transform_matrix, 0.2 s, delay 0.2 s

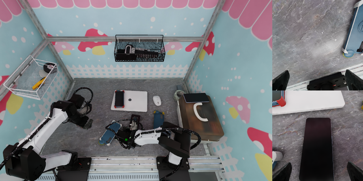R 213 -64 49, 71 -7 -70, -13 -99 -4, 99. L 209 262 147, 8 -2 -100, -39 -92 -1, 99. Camera -115 -71 896, 63 -1 -78, -1 -100 1
right matrix: 0.687 -0.134 0.714 0.213 -0.120 -0.990 -0.070 -0.064 0.716 -0.038 -0.697 0.049; gripper: 0.099
left matrix: 0.917 -0.391 0.080 0.209 -0.390 -0.920 -0.024 0.262 0.083 -0.009 -0.997 0.147; gripper: 0.099

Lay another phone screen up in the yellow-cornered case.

right matrix: 0.647 -0.146 0.749 0.219 -0.084 -0.989 -0.120 -0.070 0.758 0.015 -0.652 0.050; gripper: 0.100
left matrix: 0.893 -0.425 0.147 0.220 -0.419 -0.905 -0.075 0.256 0.165 0.006 -0.986 0.158
